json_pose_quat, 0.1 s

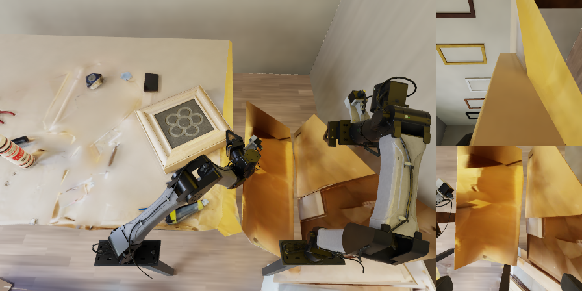R 275 -356 313, 44 2 -90, -2 -100 -3, 92. L 458 -40 28, 93 36 -4, -3 -2 -100, 57. Camera -121 16 936, 51 -1 -86, -1 -100 1
{"right": {"position": [0.275, -0.356, 0.313], "rotation": [0.013, -0.975, 0.013, -0.224], "gripper": 0.092}, "left": {"position": [0.458, -0.040, 0.028], "rotation": [0.571, -0.594, 0.406, -0.395], "gripper": 0.057}}

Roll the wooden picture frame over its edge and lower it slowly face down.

{"left": {"position": [0.458, -0.040, 0.045], "rotation": [0.555, -0.610, 0.368, -0.428], "gripper": 0.016}}
